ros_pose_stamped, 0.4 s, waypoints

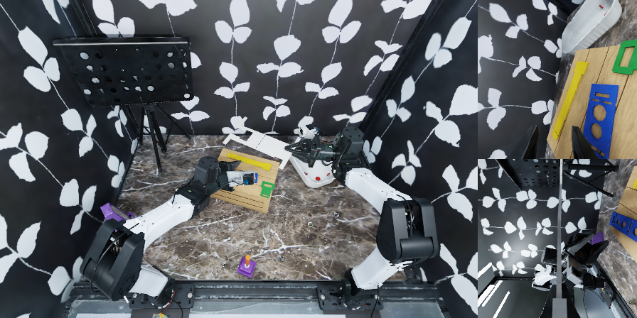R 377 -103 312, 9 100 1, 2 1 -100, 4. L 373 61 213, 72 -60 -34, -54 -17 -83, 33. Camera -120 63 871, 63 0 -78, 1 -100 1
right_pose: {position: {x: 0.3770, y: -0.1028, z: 0.3116}, orientation: {x: -0.704, y: 0.026, z: -0.041, w: 0.708}}
right_gripper: {position: 0.0040}
left_pose: {position: {x: 0.3732, y: 0.0611, z: 0.2129}, orientation: {x: -0.519, y: 0.634, z: -0.563, w: 0.107}}
left_gripper: {position: 0.0333}

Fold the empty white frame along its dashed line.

right_pose: {position: {x: 0.3913, y: -0.1063, z: 0.3016}, orientation: {x: -0.704, y: 0.068, z: -0.046, w: 0.705}}
right_gripper: {position: 0.0000}
left_pose: {position: {x: 0.3858, y: 0.0513, z: 0.2822}, orientation: {x: -0.503, y: 0.530, z: -0.668, w: 0.142}}
left_gripper: {position: 0.0339}
